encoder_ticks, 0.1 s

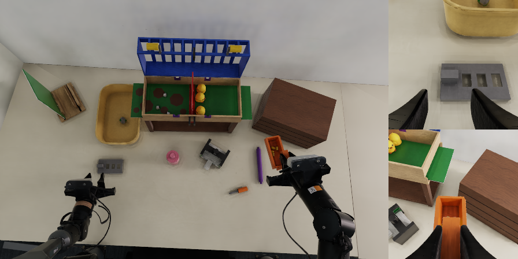R joints -10 66 -59 28 43 -37, 334 -278 297, 74 19 -64, 25 -97 0, 16. L joints 8 89 -5 5 -38 0, 270 320 56, 76 5 -65, 6 -100 0, 39. Camera 195 -3 1002, 28 -2 -96, 5 -100 3
1929,2797,1373,2369,2538,1629,16,2137,3062,1990,2110,1613,2043,39

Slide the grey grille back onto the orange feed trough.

1929,2797,1373,2369,2538,1629,0,2135,3071,1989,2106,1601,2046,40
